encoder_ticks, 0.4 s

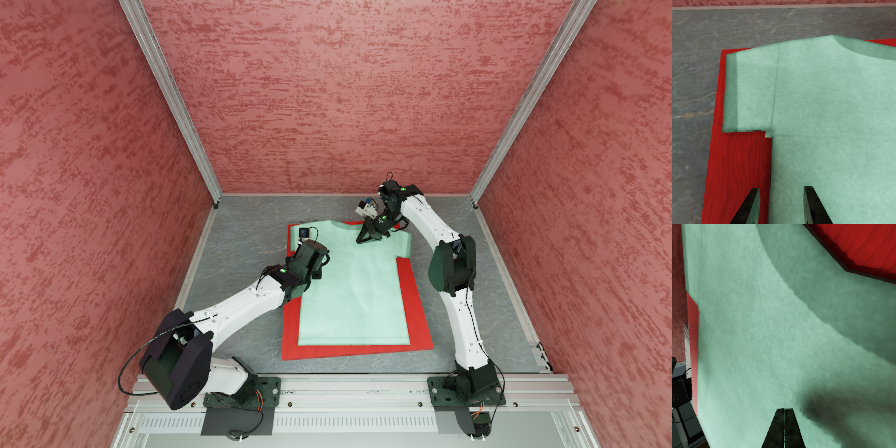R joints 19 140 134 -77 -45 -2, 428 -31 120, -16 68 -71, 34 -64 -69, 0. L joints -37 79 51 -20 -27 -26, 337 143 147, 75 -1 -67, -1 -100 0, 31. Camera -118 62 887, 63 -1 -78, -1 -100 1
2262,3643,3570,1169,1540,2025,0,1622,2944,2632,1820,1744,1748,31

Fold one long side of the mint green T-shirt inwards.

2263,3600,3486,1258,1543,2043,0,1629,2956,2584,1870,1755,1758,32
